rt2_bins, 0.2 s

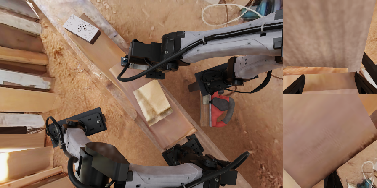R 126 -33 43, 9 21 -97, 93 -36 1, 0. L -178 -35 41, 14 7 -99, -22 98 4, 84. Camera 3 13 717, 6 2 -100, -33 -94 -4

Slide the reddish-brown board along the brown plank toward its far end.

0 128 128 128 128 128 128 255 139 130 123 131 119 129 23
